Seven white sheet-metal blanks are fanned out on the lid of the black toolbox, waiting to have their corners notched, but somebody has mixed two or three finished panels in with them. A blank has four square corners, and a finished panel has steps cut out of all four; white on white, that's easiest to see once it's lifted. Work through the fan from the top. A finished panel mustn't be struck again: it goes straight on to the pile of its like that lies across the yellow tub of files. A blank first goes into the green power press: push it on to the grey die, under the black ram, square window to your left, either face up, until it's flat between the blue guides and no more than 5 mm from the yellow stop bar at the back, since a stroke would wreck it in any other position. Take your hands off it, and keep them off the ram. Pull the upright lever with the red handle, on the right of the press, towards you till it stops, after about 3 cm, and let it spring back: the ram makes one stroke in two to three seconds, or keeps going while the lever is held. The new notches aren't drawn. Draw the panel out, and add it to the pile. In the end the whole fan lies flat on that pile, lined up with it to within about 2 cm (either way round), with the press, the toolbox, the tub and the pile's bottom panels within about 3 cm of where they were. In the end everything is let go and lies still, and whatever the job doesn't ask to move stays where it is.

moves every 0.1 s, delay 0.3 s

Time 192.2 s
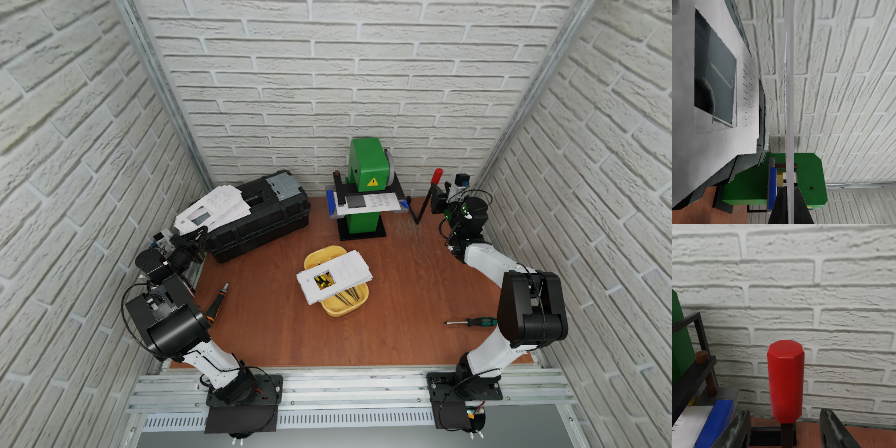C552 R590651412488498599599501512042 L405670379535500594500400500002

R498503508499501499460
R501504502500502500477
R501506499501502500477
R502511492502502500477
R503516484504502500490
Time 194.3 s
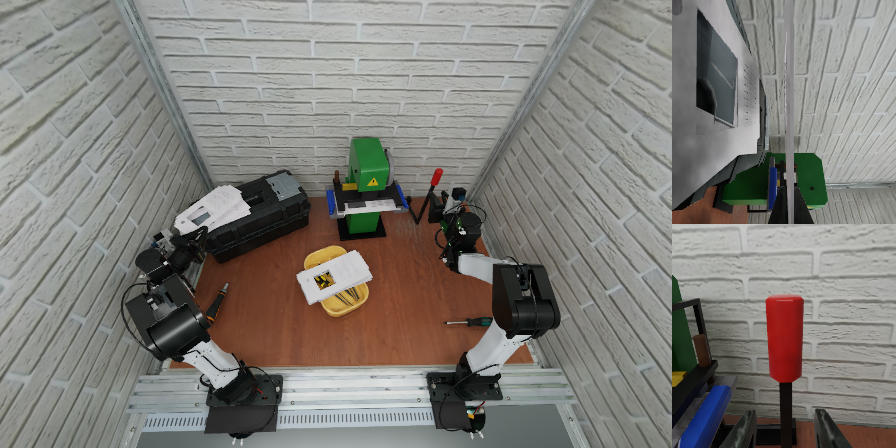C552 R590660409488491599599501512035 L405670379535500594500400500002

hold
hold
hold
R495501493500501496510
R491503486499501493510
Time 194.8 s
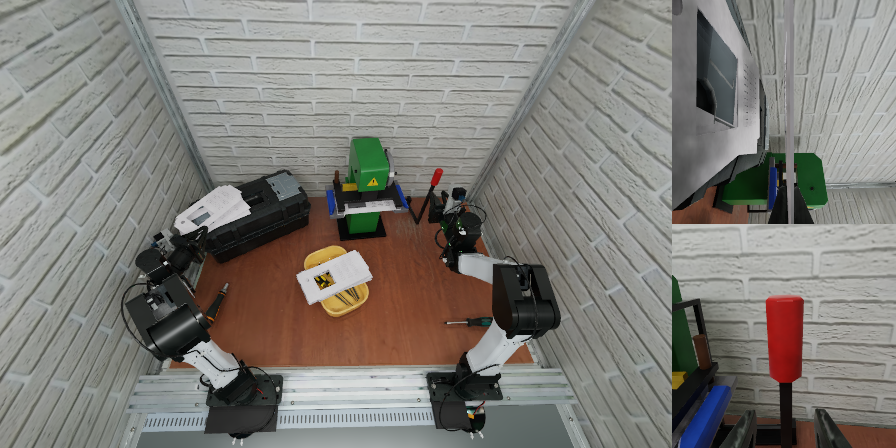C552 R590660409488491599599501512035 L405670379535500594500400500002

R478506470497502482506
R466507459497502472500
R450516460499503457500
R445525467502504445500
R441539480505507433500
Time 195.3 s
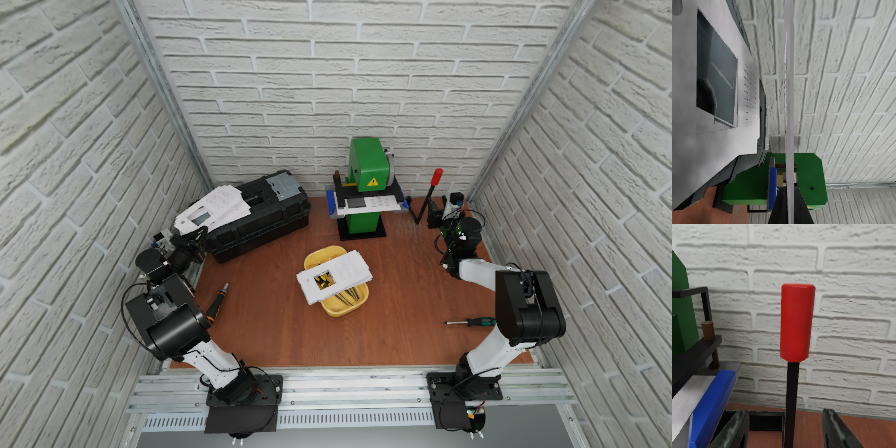C552 R587661402487495599599493512044 L405670379535500594500400500002

R440544486508508426500
R437536495511509423500
R436527500513509423500
R445509512514509434500
R453494523514508446500
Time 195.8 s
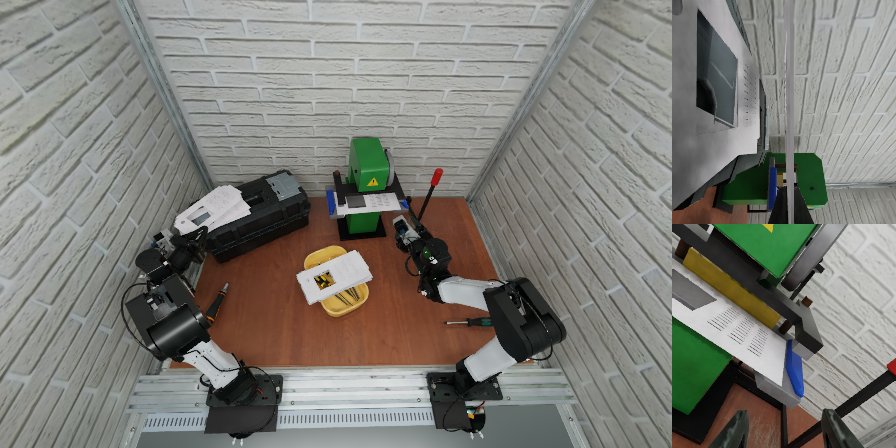C552 R558673389481502598571431515044 L405670379535500594500400500002

R474489527511508464500
R487494526507507477500
R496503517503505486500
R497508511500503491500
R498510507499502495500
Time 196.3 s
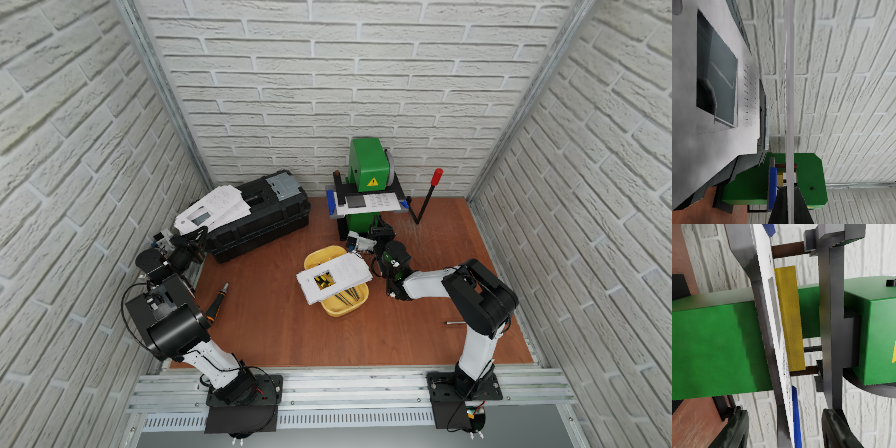C552 R537676393485499599510401501044 L405670379535500594500400500002

R498509506499502497500
R498508506499502498500
R497507506
R498507505
R499504503
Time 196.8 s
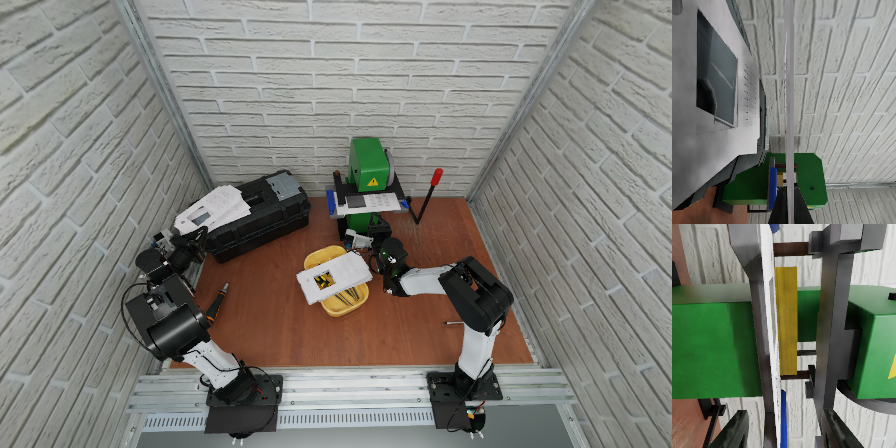C552 R536676395486499599503400499044 L405670379535500594500400500002

R500502501
hold
hold
hold
R499500503
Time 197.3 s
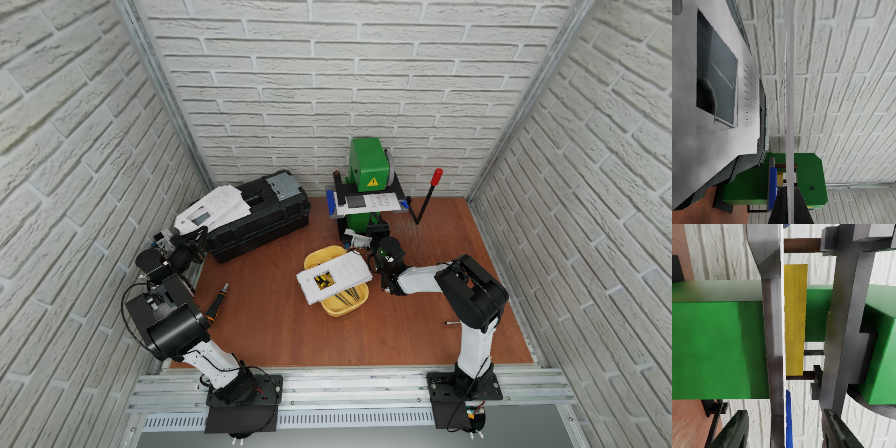C552 R536678397488500599501400500044 L405670379535500594500400500002

R499499506
R498499514
R497500520
R497501520
R499503517
R498504509499498499460
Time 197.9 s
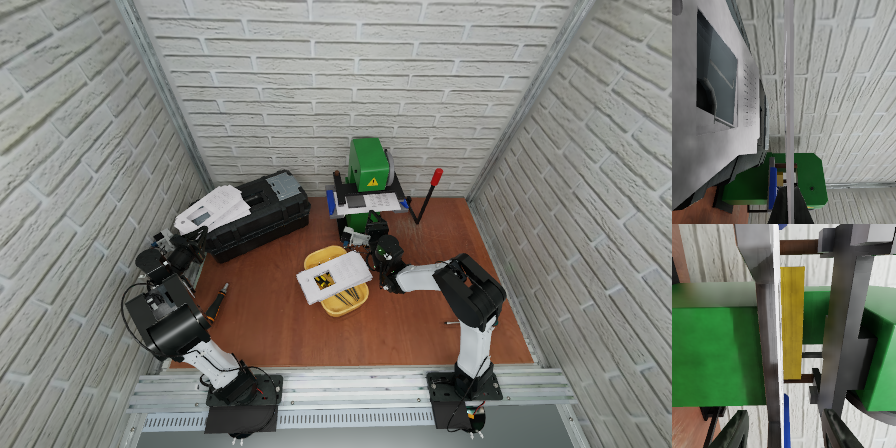C552 R535677399489499599501400499044 L405670379535500594500400500002

R497503504499497499460
R498503501499498499475
R498501500
R498497498
R498495496
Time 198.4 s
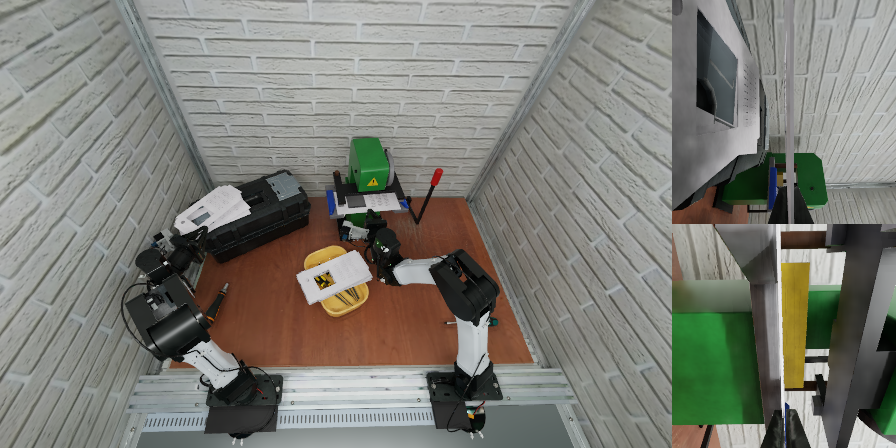C552 R535678404490500600501400500002 L405670379535500594500400500002

R500491484
R502488471
R507488446
R507488427
R501491418499497501499
R497494419497495501499
R481502427492490500499
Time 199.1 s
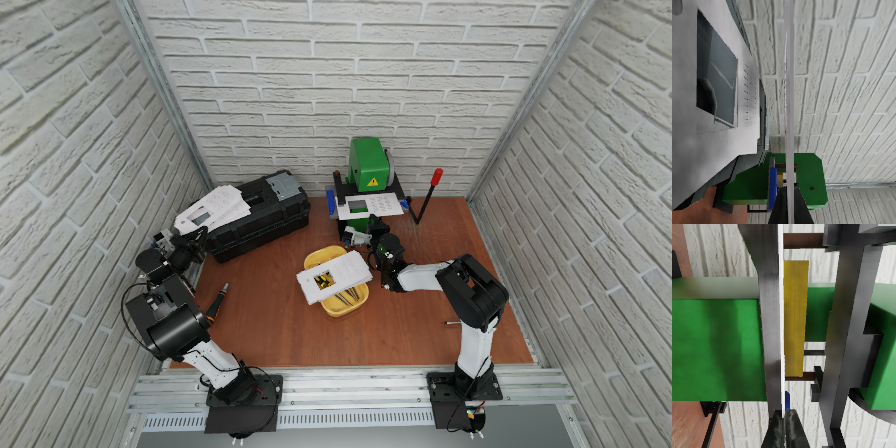C552 R537677395489502599500400501002 L405670379535500594500400500002

R470510433486486498499
R461517438482483497499
R459521439479481495499
R463523445480483494499
R466521451481484494499
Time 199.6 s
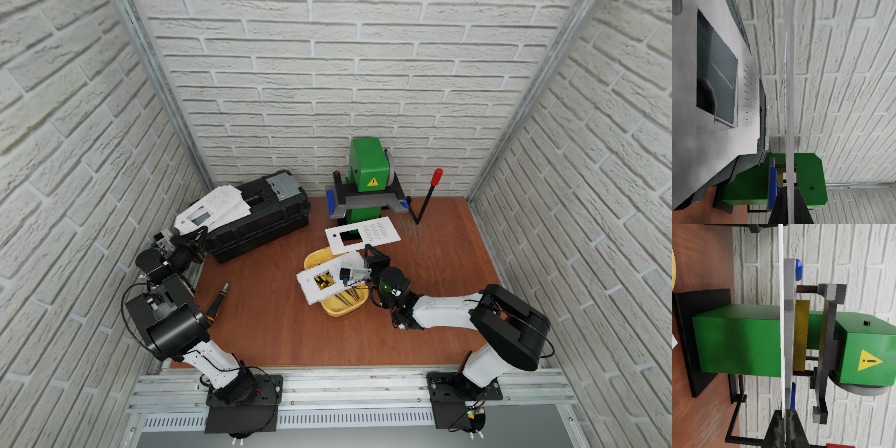C552 R528678365474512596495401511002 L405670379535500594500400500002

R477509468487490498499
R487499480492494501499
R495491491496498504499
R497486495499499506499
R496482497501499507499
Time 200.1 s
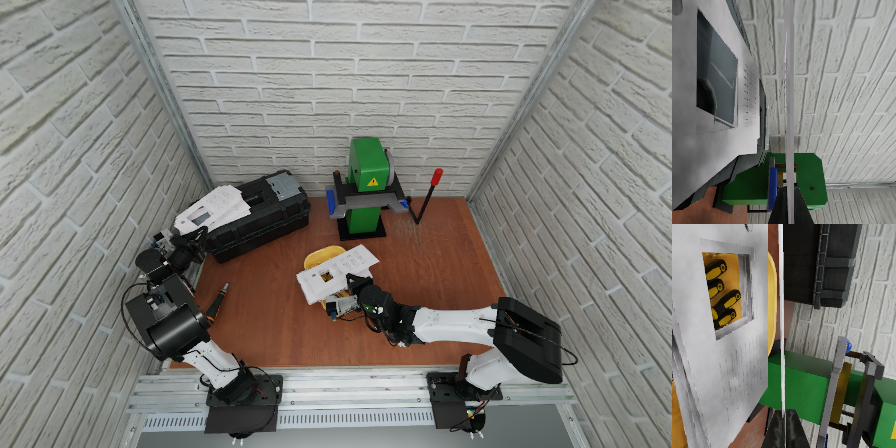C552 R514689346458537583479407531002 L405670379535500594500400500002

R495479497502499508499
R495479497502499508499
R496479498502500508499
R496481498502500507499
R497487499501500505499
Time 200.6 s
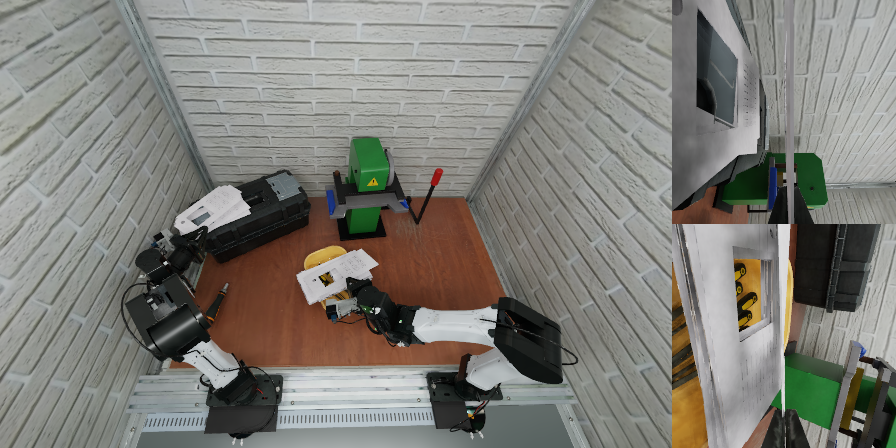C552 R515691345459541581477409534002 L405670379535500594500400500002

R498494500
R499498501
hold
hold
R501508501500500499499
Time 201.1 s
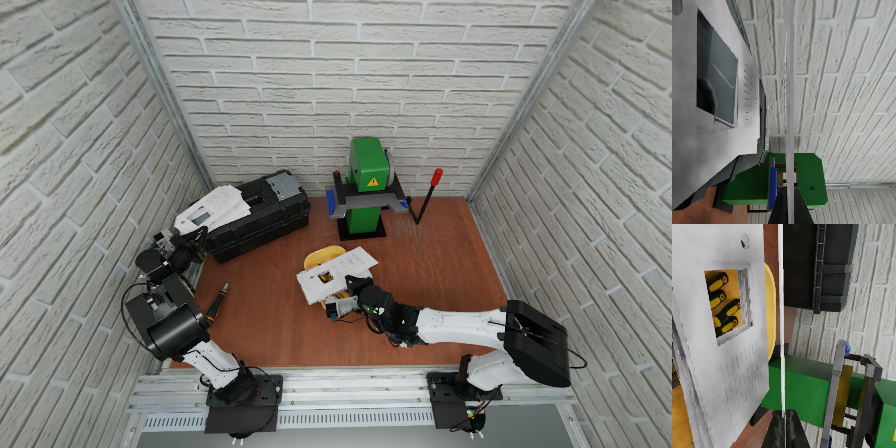C552 R514687345456537582482407533002 L405670379535500594500400500002

R504516502500500497499
R504523503500500497499
R505531504500501495499
R507536503499501494499
R507534502499500494499
R505519501500500497499
R502507501501500499499
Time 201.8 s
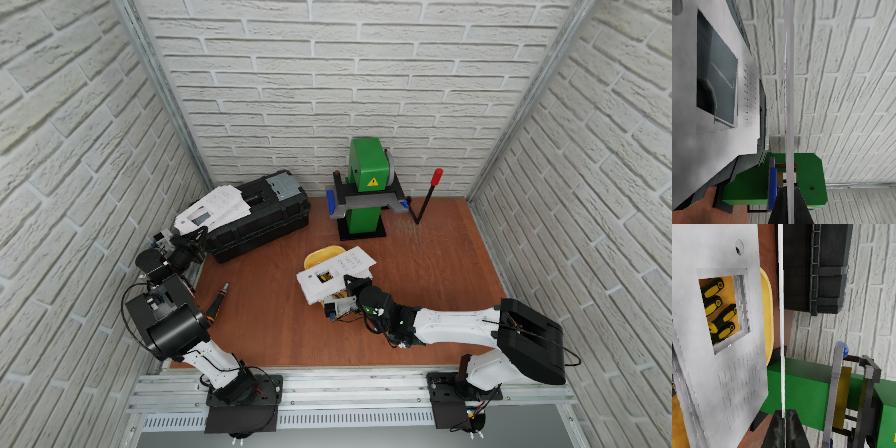C552 R512688345455536582484407532002 L405670379535500594500400500002

R503507501500500498533
R505510500499500497533
R507518499495500494522
R508525497491500491500
R510535494484499487500 L503499498
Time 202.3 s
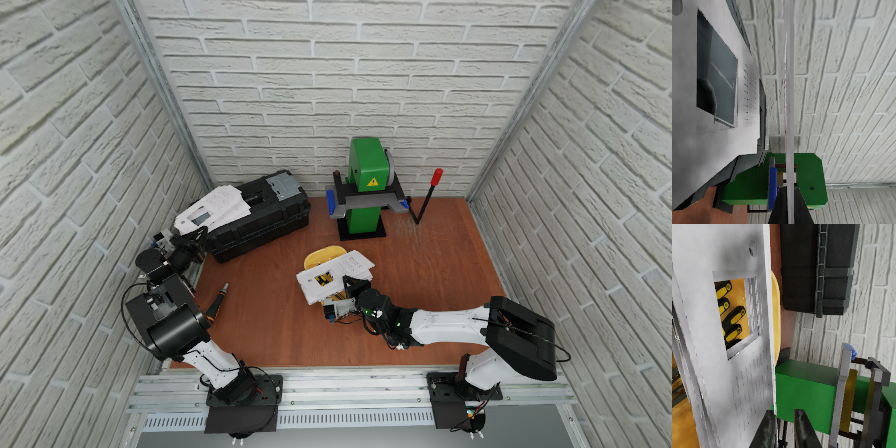C552 R512690345455535582485406532022 L405670379535500594500400500002

R512541492478499483500 L506499496500501500499
R514540491473499481500 L525493487500505500499
R517539489469500479500 L543487478500508500499
R517535490469500479500 L564476467501511501499
R518533490470500480500 L579467461502515502499
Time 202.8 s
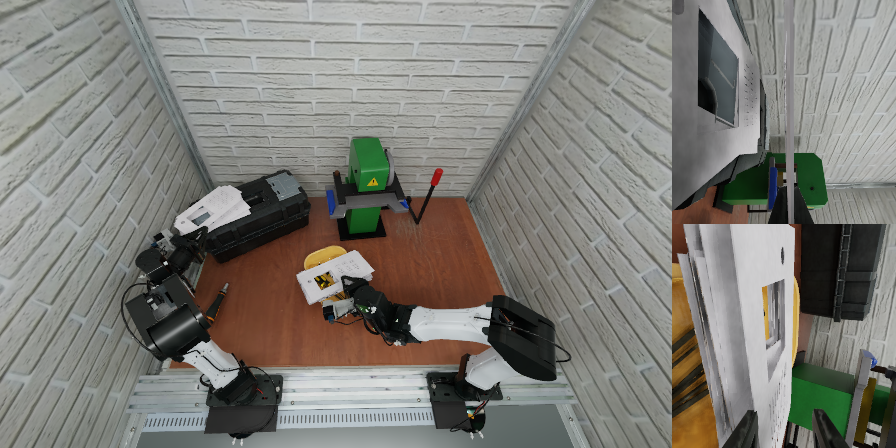C552 R511694344456547577479411541033 L405671378535501594499400501002

R518535490472499480500 L585468458502517501499
R518536490473499480500 L584474458500516500499
R517534491477500482500 L581481458497515498499
R516530492480500484500 L579485459495514497499
R517522489485500487500 L575486460494513497499
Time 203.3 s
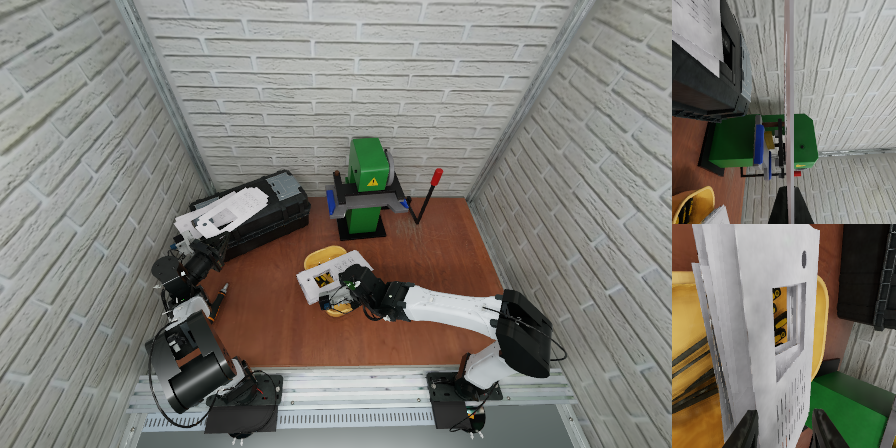C552 R510693346462569561470428562033 L431660365548498588502400497002

R518515486490500489500 L572489462492511497499
R533502482497501493500 L569499470491508497499
R546489480504502497500 L567504477491505498499
R568479483516505504512 L562516491493501499499
R579475491527506508512 L558524503494497500499
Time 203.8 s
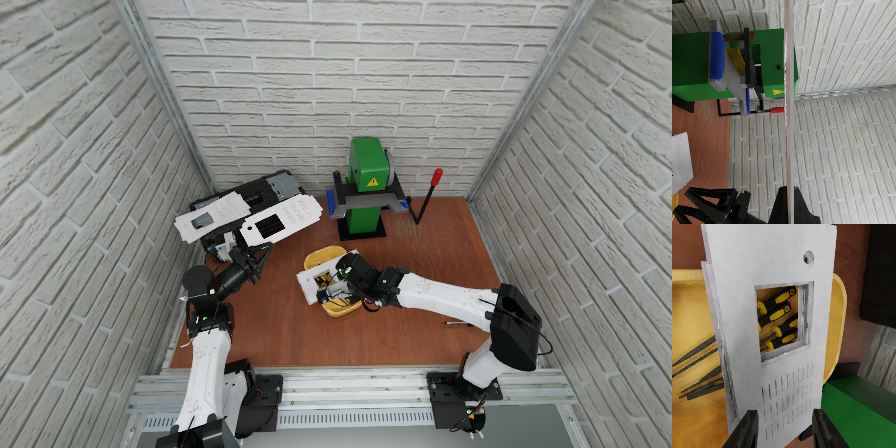C552 R510693346466578553466437570033 L467648347570496571501400493002

R579474499538507511507 L555530512497493500499
R573468507545508513500 L556531515500492499499
R554461514549507514500 L556522514504492498499
R539456519550507515500 L556509513509493495499
R518465523538505510500 L547494511512493492499
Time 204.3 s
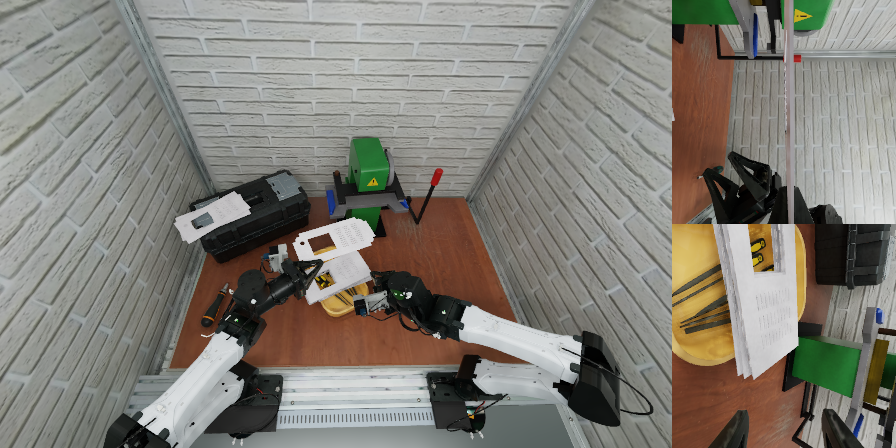C552 R535680339458553574482415550044 L499658339580505559502400506002

R506475523526503505500 L540484511512494490499
R499483516515501502500 L524469511513494488499
R499494508508499499500 L512461510512495488499
R500500502504499498500 L503463507510496489499
R501509501501500496500 L501470504508497492499
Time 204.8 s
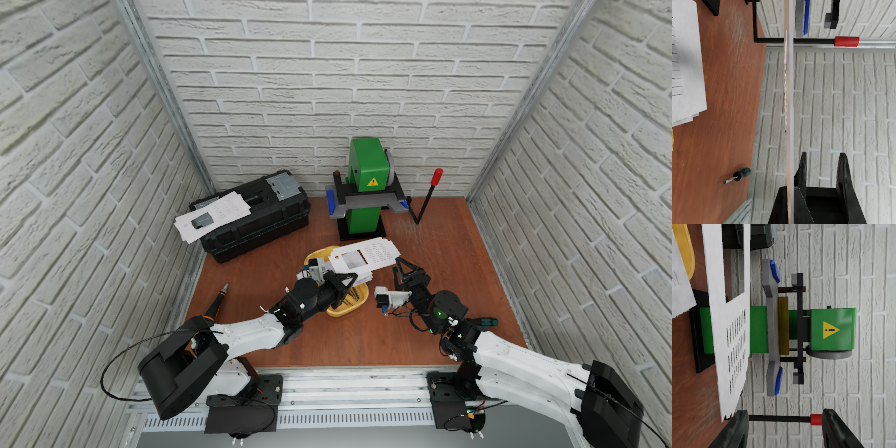C552 R547667347460505592501400506044 L521677341580514559510401510002

R501514501499500495500 L501477502506499494499
R501517501498500494500 L502480501505499495499
R501520501497500494500 L502481500505500495499
R501520501497500494500 L502483500505500496499
R501516500497500495500 L501488499504500497499
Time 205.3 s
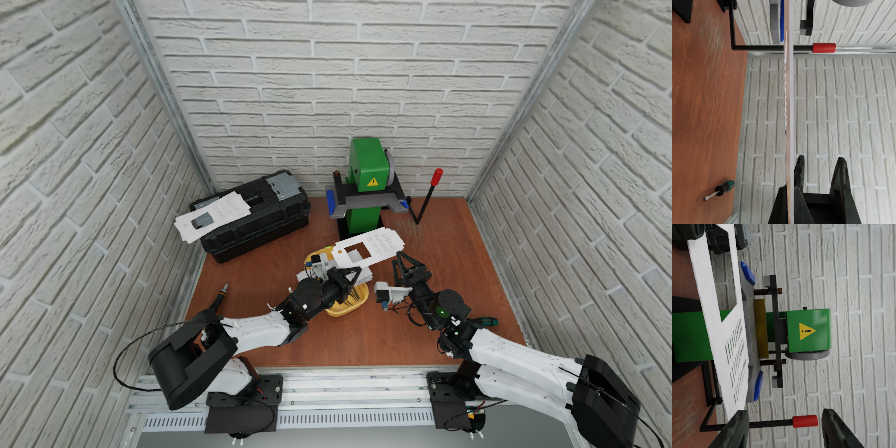C552 R547662348460495591506400497044 L523672343578506562504400505002

R501509500498500497500 L501493499
R501504500 L500497499
R501503500
R501503500
R500503500
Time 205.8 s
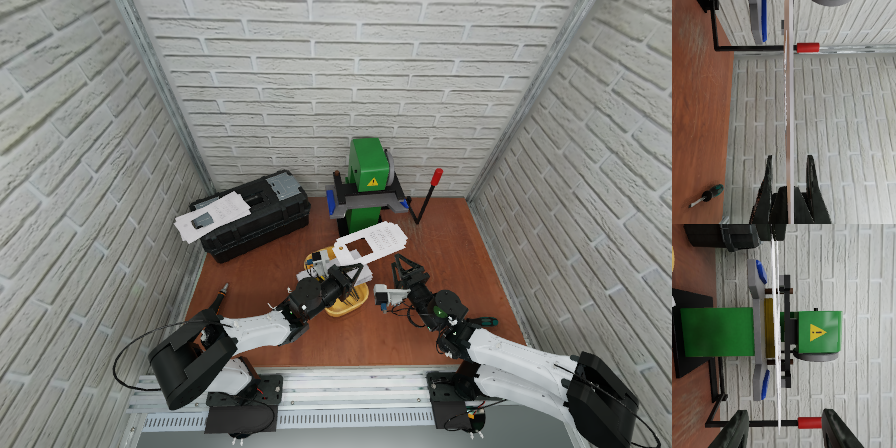C552 R547666348459499591501400499044 L524667343578500563500400500002

hold
hold
hold
hold
hold
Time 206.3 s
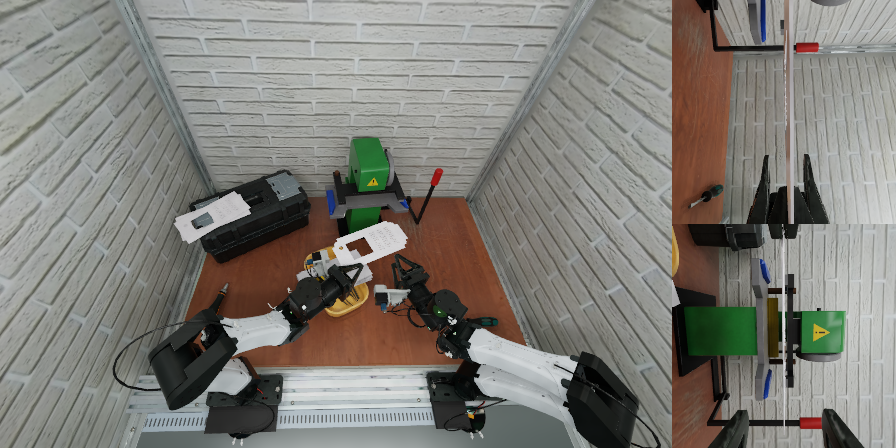C552 R547667348459500591500400500044 L524667343578500563500400500002

R499495502501500501517
R497490505502500502517
R494489510502500502509
R490488515502500502500
R488485519504500503500
R487481520505499505500
R489481517506499505500
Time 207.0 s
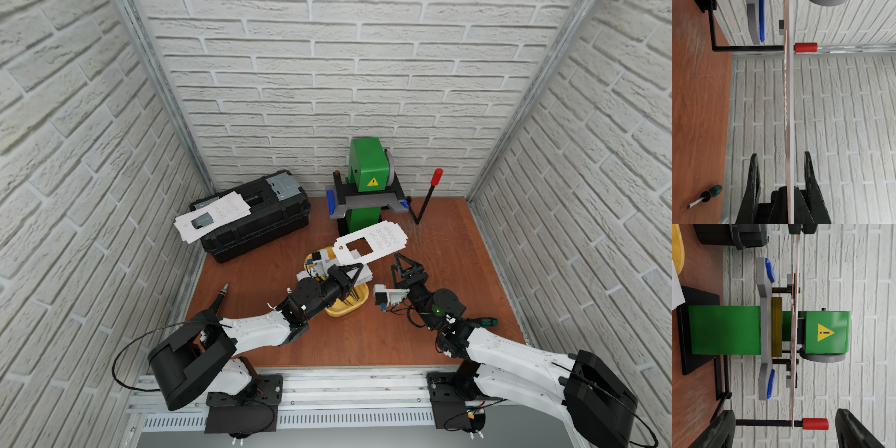C552 R547669349460502592498400502061 L523667343578500563500400500002

R491480514506499506500
R494483508505499505500
R496487504504499504500
R497487503503499503460
R497488503503500503460
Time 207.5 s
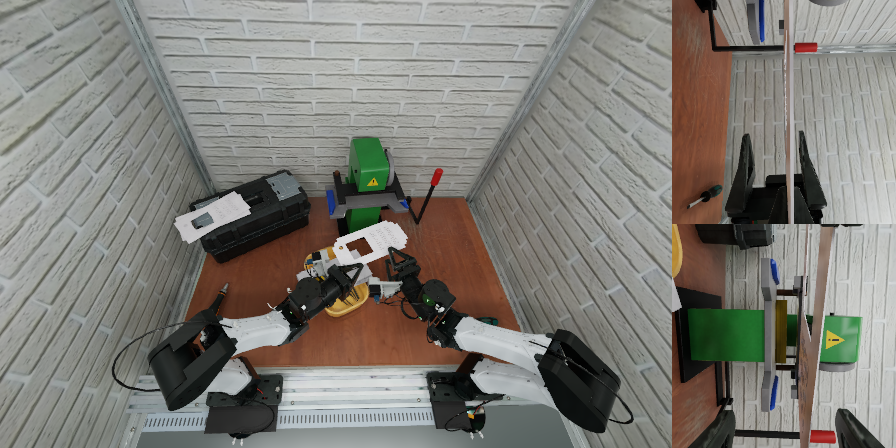C552 R544670355460503592497400502061 L523667343578500563500400500002

R498489503503500503460
R498489503503500503477
R498491503502500502490 L500497500
R498495503 L500496500
R498496503 L500497500
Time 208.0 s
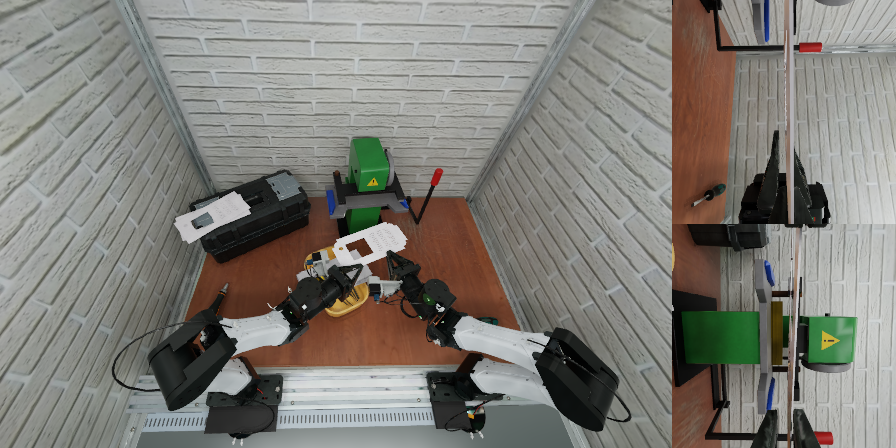C552 R543669355459501591500400501006 L523668343578502563501400501002

R498496502 L500498500
R498496502 L500498500
R498497501
hold
hold
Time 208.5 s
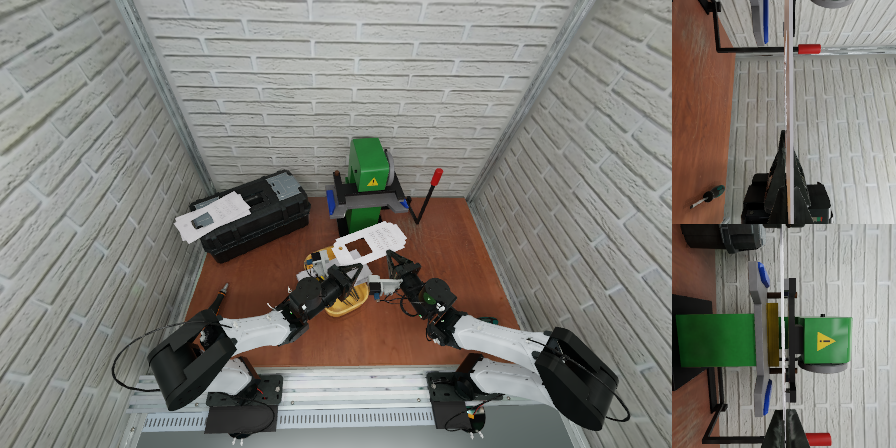C552 R543667356459499591501400500002 L523667344578501563501400501002

hold
hold
hold
hold
L501501499
hold
L501501499
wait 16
L501501499499500500515
L501500499499500500515
L499499498499500500540
R498497498 L495500501498498501535
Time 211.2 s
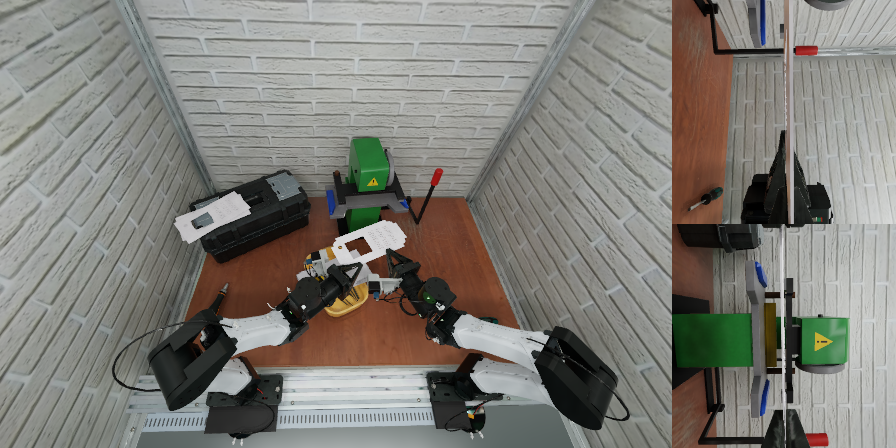C552 R543667356459499591500400499002 L523667344577500563500400500003

R496494497502497501499 L487498498498497502521
R496492497503497502499 L480496493498497502500
R496492497503497502499 L466502490500496506500
R497492498503497502499 L456515491501494511500
R494495497501497501499 L446530512511490523500
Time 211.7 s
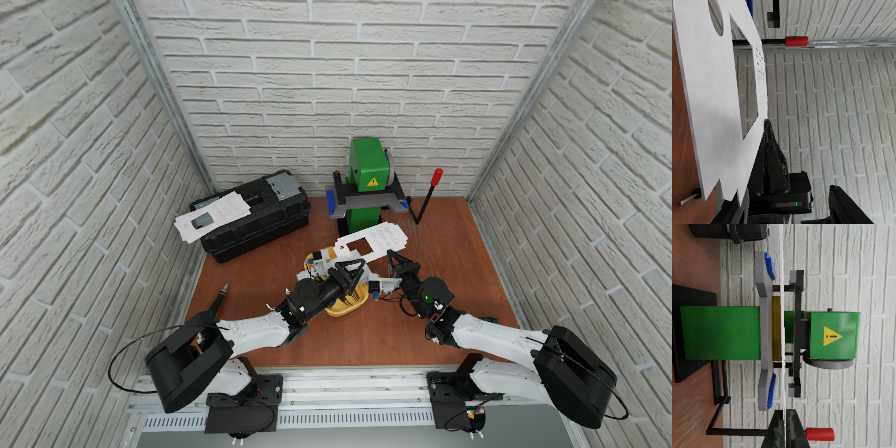C552 R544669357462502592499400502002 L523662341579495561496400497049

R491499497499498500499 L440538534520486533500
R479512494493497497499 L436544553529483543476
R467524491487497495499 L438545557534485549476
R457538490480497491499 L436541551537487551487
R456550490475498488499 L433532544539490552500
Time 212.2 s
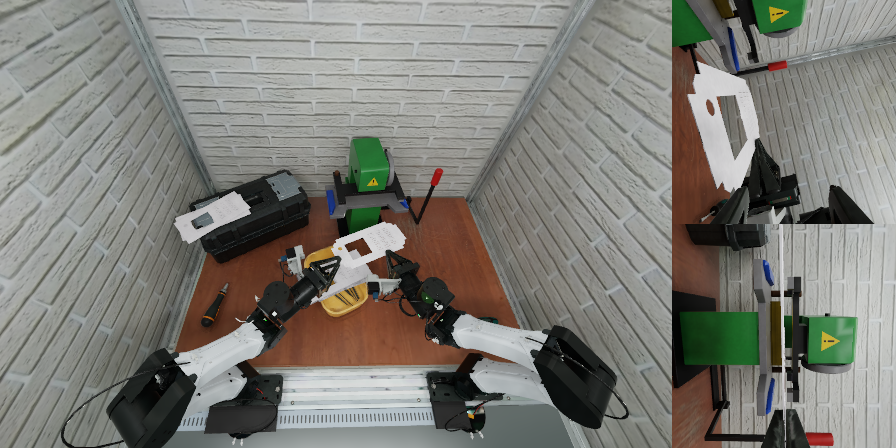C552 R542668356459502591499400501002 L504659344574491567509403478044

R464550492476500488499 L427520531540492551500
R472547492478501488499 L423514523539492551500
R487536495484503491499 L420510518537493551500
R497525497490503493499 L419510517535493552500
R504516499494504496499 L419511512532493552500
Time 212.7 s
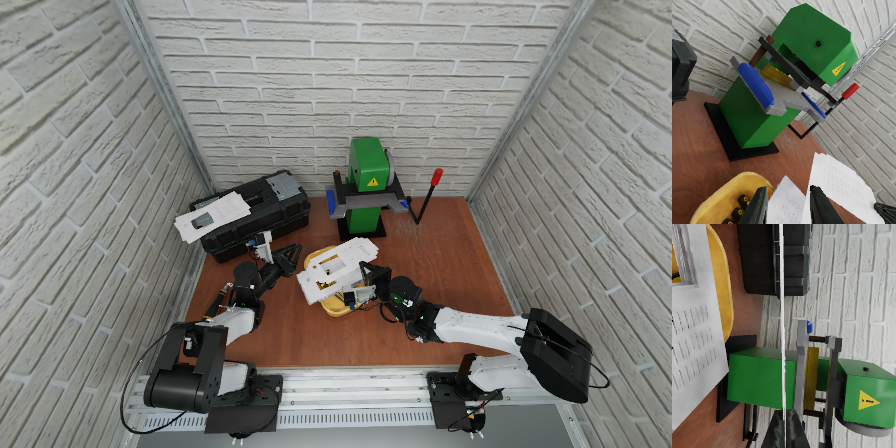C552 R522679351451524584489403521002 L474673364560501580564441452026

R504510500496504497499 L419513506530493551500
R503508501497503498499 L421514492527493550500
R502506501498503498499 L422513482524492549500
R502506501498502498499 L424512473522492548500
R502505501498502498499 L425511471520492547500
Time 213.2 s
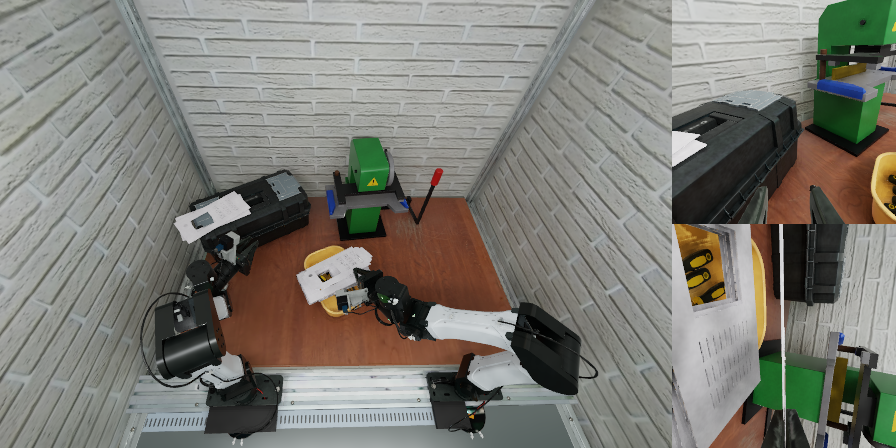C552 R520685350453534581484406530002 L439676370549499587587511451026

R502503500 L426514472517493545500
L428514473515493543500
L444513486511495533500
L460512498508496524500
L478511506503497512500
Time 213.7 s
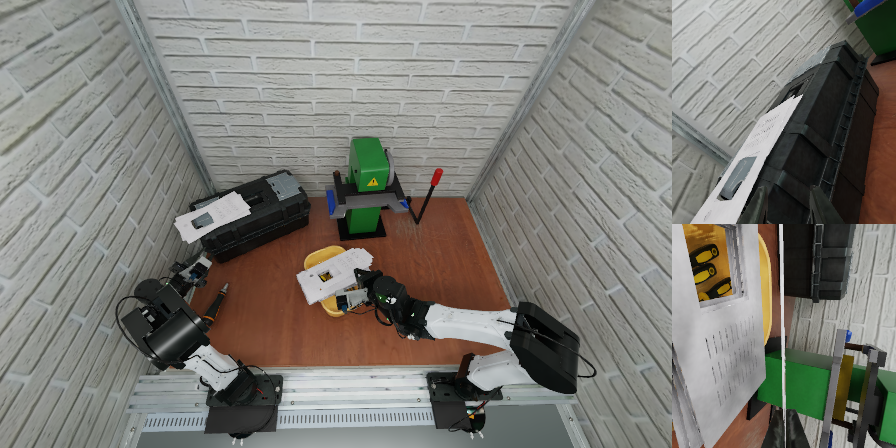C552 R521686350455537582483407533002 L406677360538499592565572474026

L487510508500496504500
L490509505498496498500
L491511504496496494500
L490511503495495493500
L490511502495495492500
